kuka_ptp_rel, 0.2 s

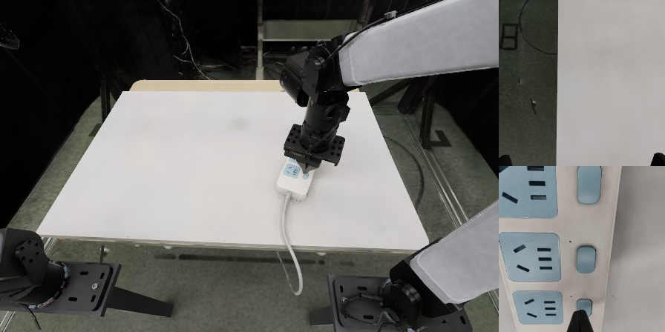R joints 28 95 59 -54 0 49, 246 -167 51, 1 1 -100, -36 -93 -1, 0. L joints 14 76 98 -85 7 11, 267 342 312, 46 -1 -89, 1 -100 2, 95. Camera -48 -67 461, 59 5 -81, 5 -100 -2

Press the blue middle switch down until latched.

R: PTP_REL {A1 -3.51, A2 3.77, A3 3.93, A4 0.32, A5 0.04, A6 -3.39}
